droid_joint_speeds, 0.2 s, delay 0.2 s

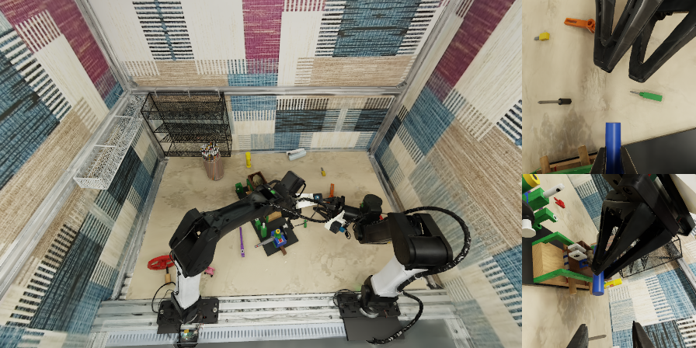R joints -4 96 24 66 -72 -75, 317 -167 153, 37 93 -5, 36 -10 93, 35. L joints -51 109 89 -32 2 42, 322 -89 154, 36 -49 -79, -92 -6 -38, 11. Camera -111 61 889, 62 -2 -78, -3 -100 0

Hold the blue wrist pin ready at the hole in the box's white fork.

[-0.01, -0.02, 0.00, -0.04, -0.01, -0.01, 0.62, 0.00, 0.00, 0.00, 0.00, 0.00, 0.00, 1.00]
